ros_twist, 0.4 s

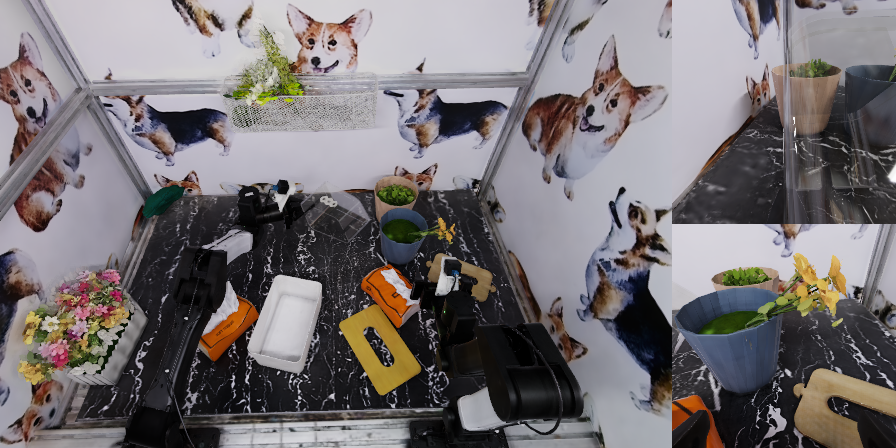R 346 -311 115, 98 -5 -21, -6 -100 -4, 93. L 614 17 102, 28 -96 -2, -96 -28 -2, 3. Camera -128 -48 882, 65 -1 -76, -3 -100 -1

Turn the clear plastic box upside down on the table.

right_twist: {linear: {x: 0.000, y: 0.000, z: 0.000}, angular: {x: 0.00, y: 0.00, z: 0.00}}
right_gripper: {position: 0.093}
left_twist: {linear: {x: -0.002, y: -0.002, z: 0.001}, angular: {x: 0.00, y: 0.00, z: 0.00}}
left_gripper: {position: 0.000}
